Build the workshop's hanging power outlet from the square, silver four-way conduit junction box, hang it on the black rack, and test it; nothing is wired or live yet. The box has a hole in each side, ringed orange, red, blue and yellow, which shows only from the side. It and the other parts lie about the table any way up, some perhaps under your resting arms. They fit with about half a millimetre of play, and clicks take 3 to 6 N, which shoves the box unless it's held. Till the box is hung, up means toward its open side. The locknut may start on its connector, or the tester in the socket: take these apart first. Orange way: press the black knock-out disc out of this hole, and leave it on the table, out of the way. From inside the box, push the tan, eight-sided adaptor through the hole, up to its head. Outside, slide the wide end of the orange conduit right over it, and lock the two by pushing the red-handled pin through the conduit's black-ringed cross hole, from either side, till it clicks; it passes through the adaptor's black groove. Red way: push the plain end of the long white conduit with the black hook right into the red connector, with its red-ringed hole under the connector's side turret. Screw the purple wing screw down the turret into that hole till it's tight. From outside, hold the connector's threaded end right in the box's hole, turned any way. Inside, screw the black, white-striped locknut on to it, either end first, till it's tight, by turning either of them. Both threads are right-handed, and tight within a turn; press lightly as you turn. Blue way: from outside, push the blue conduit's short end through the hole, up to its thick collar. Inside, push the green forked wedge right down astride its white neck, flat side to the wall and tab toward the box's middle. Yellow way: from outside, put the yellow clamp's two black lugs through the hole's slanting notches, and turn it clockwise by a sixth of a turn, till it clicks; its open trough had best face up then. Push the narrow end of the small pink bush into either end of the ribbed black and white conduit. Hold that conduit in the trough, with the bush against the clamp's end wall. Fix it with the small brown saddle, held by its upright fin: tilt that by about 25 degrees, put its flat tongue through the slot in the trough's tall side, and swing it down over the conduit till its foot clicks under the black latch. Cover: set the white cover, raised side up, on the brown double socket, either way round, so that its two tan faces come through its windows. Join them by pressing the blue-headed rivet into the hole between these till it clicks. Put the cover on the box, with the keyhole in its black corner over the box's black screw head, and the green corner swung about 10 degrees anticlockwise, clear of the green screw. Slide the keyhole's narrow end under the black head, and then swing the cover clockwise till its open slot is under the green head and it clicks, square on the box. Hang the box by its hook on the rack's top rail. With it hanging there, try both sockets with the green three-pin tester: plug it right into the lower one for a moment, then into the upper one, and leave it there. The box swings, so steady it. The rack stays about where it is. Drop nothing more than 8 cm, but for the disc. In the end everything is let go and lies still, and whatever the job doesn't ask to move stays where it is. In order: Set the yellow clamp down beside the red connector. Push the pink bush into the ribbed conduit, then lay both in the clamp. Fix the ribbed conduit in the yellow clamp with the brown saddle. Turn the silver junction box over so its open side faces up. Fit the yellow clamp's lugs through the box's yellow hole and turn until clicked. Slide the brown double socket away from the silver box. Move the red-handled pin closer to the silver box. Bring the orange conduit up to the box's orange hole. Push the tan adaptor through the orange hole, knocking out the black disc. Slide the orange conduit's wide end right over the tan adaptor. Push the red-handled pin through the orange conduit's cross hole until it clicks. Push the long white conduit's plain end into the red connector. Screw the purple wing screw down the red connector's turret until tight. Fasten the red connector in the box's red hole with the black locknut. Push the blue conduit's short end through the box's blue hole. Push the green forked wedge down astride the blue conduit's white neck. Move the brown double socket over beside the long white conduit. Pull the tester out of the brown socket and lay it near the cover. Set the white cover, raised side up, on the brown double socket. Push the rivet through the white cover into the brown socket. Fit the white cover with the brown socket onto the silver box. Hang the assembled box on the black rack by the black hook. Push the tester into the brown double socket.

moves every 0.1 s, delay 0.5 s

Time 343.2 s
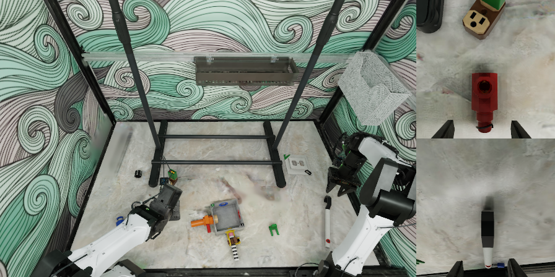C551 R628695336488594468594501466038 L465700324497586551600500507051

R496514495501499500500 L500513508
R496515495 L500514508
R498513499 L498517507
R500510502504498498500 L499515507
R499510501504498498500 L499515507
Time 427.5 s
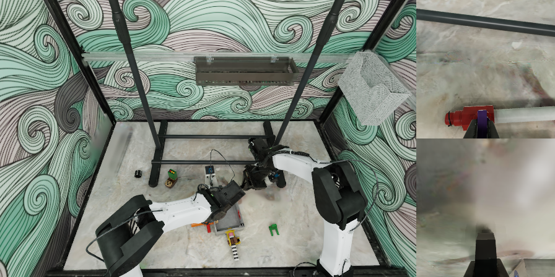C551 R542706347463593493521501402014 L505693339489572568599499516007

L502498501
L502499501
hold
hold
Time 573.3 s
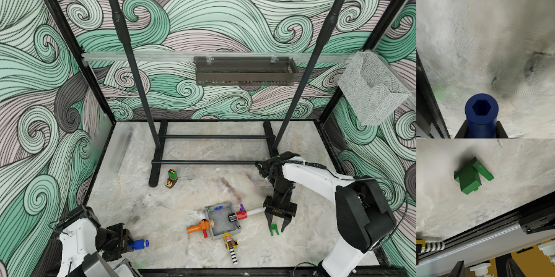C551 R563690301497582443589477461036 L438701289535593506483500599020

R494521538515481513500
R494521537515480514500
R492521537515483513500
R492521537515485512500
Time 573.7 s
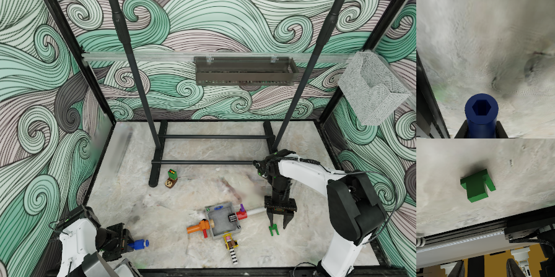C551 R565691303504580440597484484036 L438701289535593506483500599020

R492520537515486512500
R490520536516490511500
R489520534517493510500
R488520533517496509500
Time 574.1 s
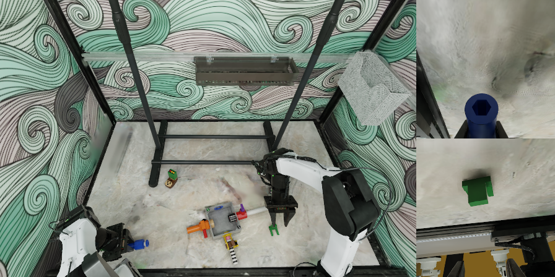C551 R567692304509579439600491502036 L438701289535593506483500599020

R487520533517497508500
R487520533517498508500
R487520533517498508500
R487520533517499508500
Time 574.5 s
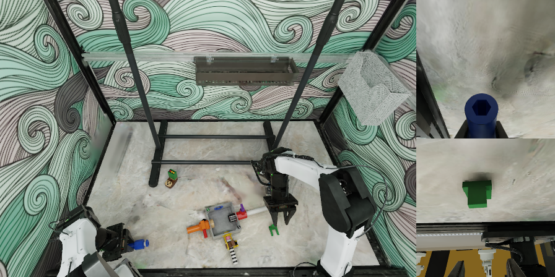C551 R568692305512578438599495513036 L438701289535593506483500599020

R487519531516499507500
R488518528514500506500
R490516523512500505500
R492513519510500505500
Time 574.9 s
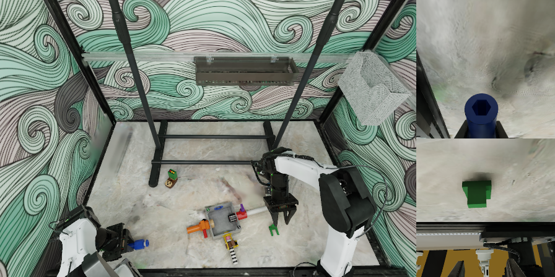C551 R569692305512578439599496515036 L438701289535593506483500599020

R493510515508500504500
R495508511506500503500
R496505508504500502500
R498503504
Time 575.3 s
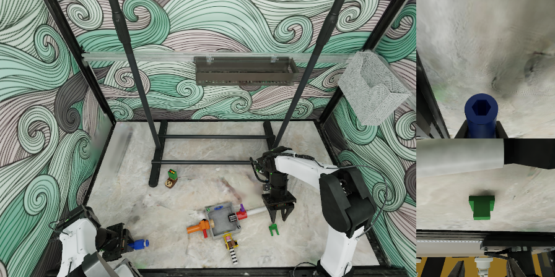C551 R567694309510582444599498516036 L438701289535593506483500599020

R499501501
hold
hold
hold
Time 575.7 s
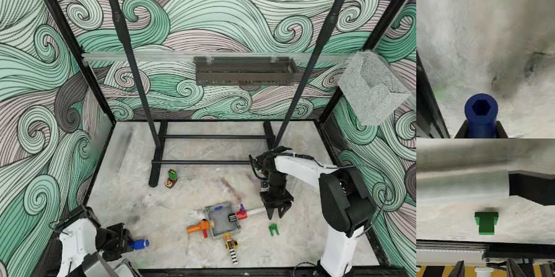C551 R566696312508586449599500516036 L438701289535593506483500599020

hold
hold
hold
hold
